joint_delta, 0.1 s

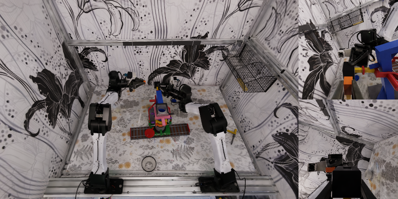R joints 18 137 90 58 -45 83, 548 -9 218, 45 88 15, 30 2 -96, 40. L joints -3 136 107 39 81 8, 534 97 273, 8 -100 0, -94 -8 -34, 12. Camera -129 58 897, 64 0 -77, -1 -100 -1

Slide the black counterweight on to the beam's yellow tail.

R503492464541487500460 L500500500500500500488
